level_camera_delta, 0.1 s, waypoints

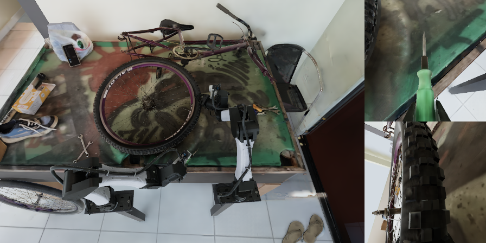R 83 871 726, -76 23 61, 42 89 19, 33. L 3 880 310, 49 66 57, 75 2 -66, 20. Camera 978, -1 84 54, 100 1 0

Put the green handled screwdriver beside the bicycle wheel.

R498530494495499496489 L500501500500500499480
